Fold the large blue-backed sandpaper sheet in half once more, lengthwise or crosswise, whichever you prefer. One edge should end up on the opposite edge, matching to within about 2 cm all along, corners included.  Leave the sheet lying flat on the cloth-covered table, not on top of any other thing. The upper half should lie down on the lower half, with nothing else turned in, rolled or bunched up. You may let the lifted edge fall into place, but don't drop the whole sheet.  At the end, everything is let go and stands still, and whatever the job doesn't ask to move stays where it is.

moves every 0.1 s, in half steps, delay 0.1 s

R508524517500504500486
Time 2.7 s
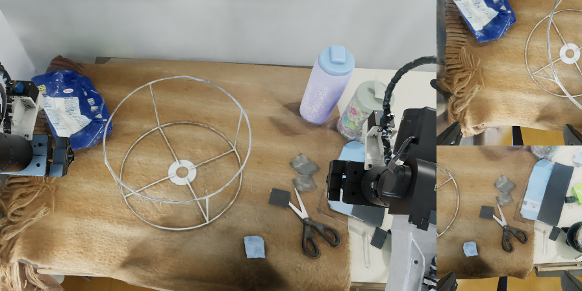C560 R563646316502589545600502491093 L426647329503589545600499494093

R517546535498510500486
R524566550498514500492
R523548546500514500500
R526548549502514500486
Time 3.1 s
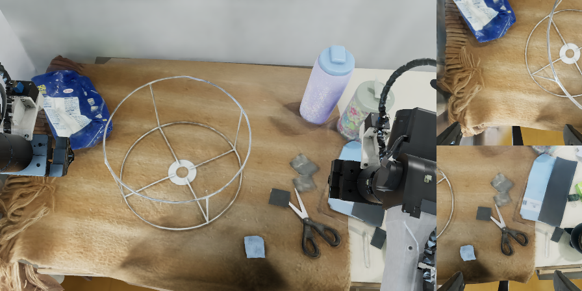C560 R565653320502591542599503488080 L426647329503589545600499494093

R527548553503516497486
R528562557501518498493
R524550548501514498500
R525548552504514499486
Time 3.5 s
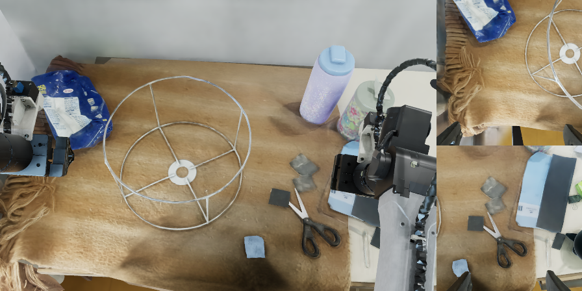C560 R569663327506592540598502481067 L426647329503589545600499494093

R523548554504516499486
R527562559502518500492
R522554548501514498500
R522554548501514498486
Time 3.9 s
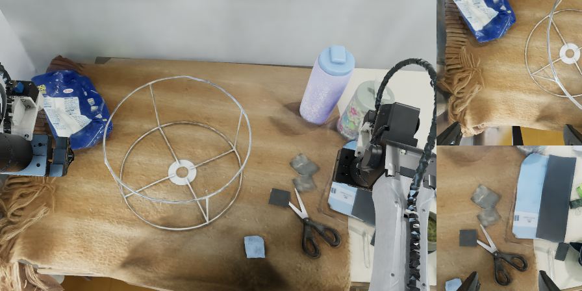C560 R572672334508592539597502475054 L426647329503589545600499494093

R523552552503514497486
R524558558501516498492
R517554547500514500500
R516546539502512500485
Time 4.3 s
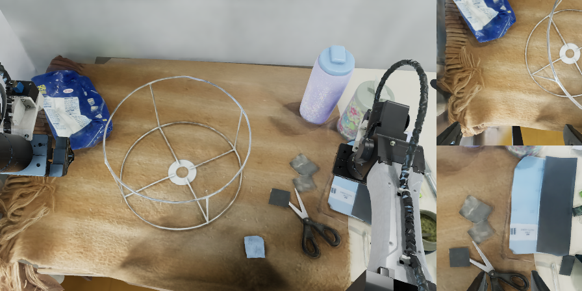C560 R576680341511592537595501468040 L426647329503589545600499494093

R512536534501510498486
R512534532501510498492
R509534529500510498500
R506528525500508500500
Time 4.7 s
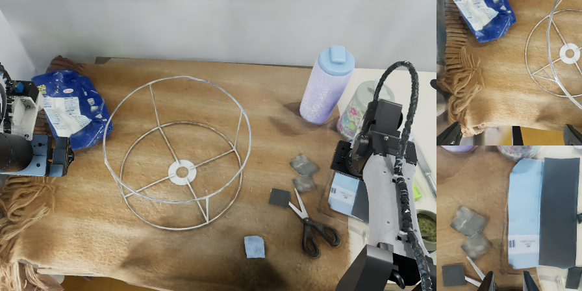C560 R579687345513592536593501464027 L426647329503589545600499494093

R505520521502506500500
R505516519
R505514519501506498500
R504518518
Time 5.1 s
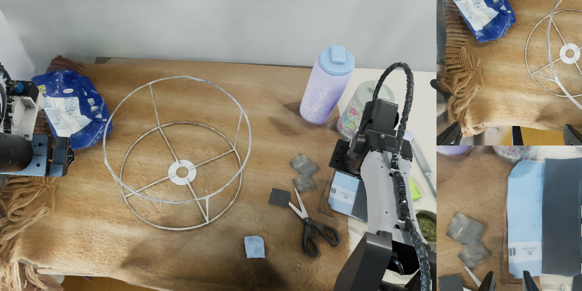C560 R580690348514592536592501462026 L426647329503589545600499494093

R504520518
R502514516
R501506512
R498502509
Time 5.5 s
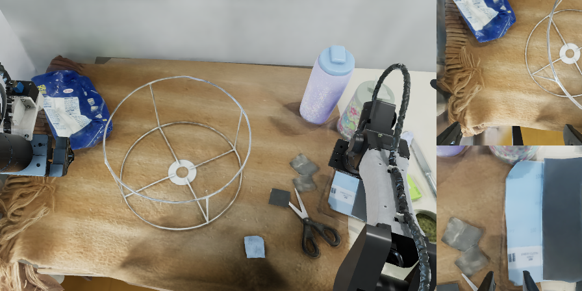C560 R580692349515592535592500460026 L426647329503589545600499494093

R498500509
R498500507
R498500507
R499500506
R499500506
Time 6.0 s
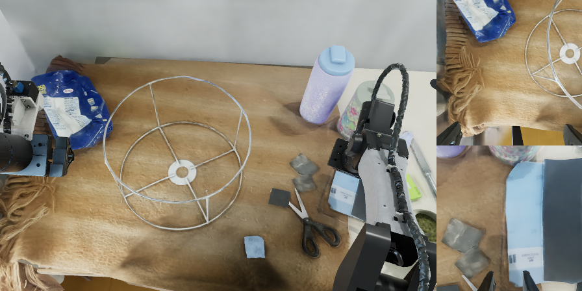C560 R580693349515592535592500460026 L426647329503589545600499494093

R501498504
R501496504
hold
hold
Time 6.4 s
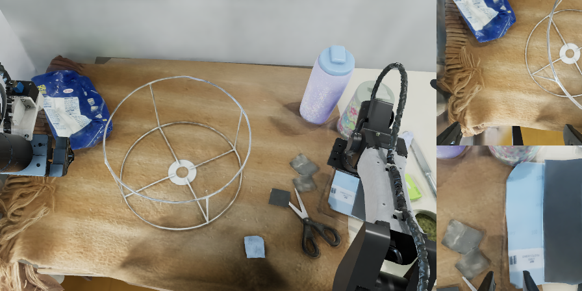C560 R580693350516592535591500460026 L426647329503589545600499494093

hold
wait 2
R507540511
R513580521
R518614524
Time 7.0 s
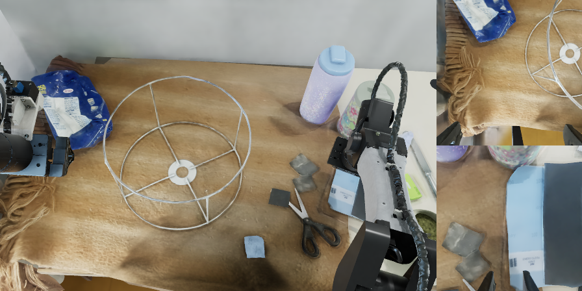C560 R581694352516592537591500460026 L426647329503589545600499494093

R517628519
R515600513
R513568513
R513540509506500499500
